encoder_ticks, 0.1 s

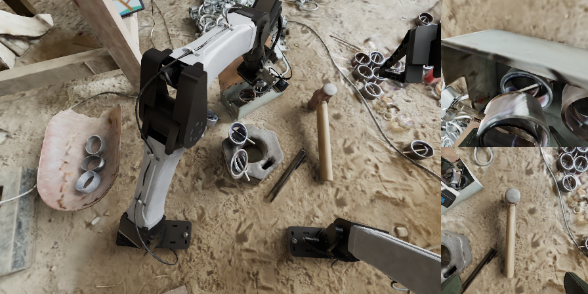R joints -12 77 98 -83 -6 -12, 280 -272 307, 49 1 -87, 2 -100 1, 92. L joints -30 139 127 -54 4 107, 492 -62 78, 33 -27 -91, -61 67 -42, 59. Camera 38 26 542, 38 6 -92, 5 -100 -4
1906,2924,3161,1109,1974,1909,92,1712,3628,3494,1438,2097,3263,59

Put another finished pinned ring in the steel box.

1906,2924,3161,1109,1974,1909,92,1705,3653,3469,1459,2120,3270,18
